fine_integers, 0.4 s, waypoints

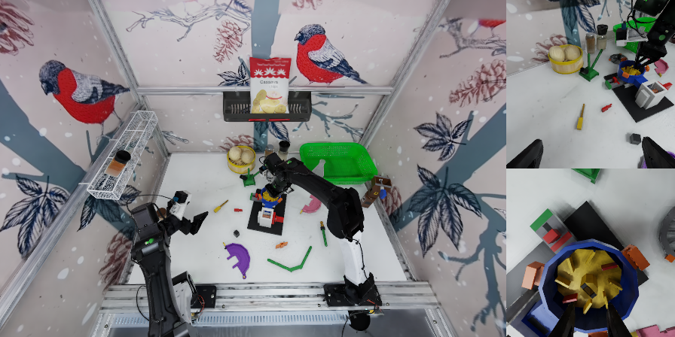R 398 -33 101, 20 13 -97, 60 -80 2, 30. L 250 277 228, 76 -53 -38, -57 -82 0, 88. Camera -127 74 901, 65 -1 -76, -1 -100 1
39781,-3337,10056,-29014,-9742,-3554,2984,25000,27729,22787,22539,-7084,15109,8820

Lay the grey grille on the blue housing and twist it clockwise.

39792,-2997,11834,-28746,-9720,-3917,3044,25020,27646,22745,22632,-6997,15069,8808
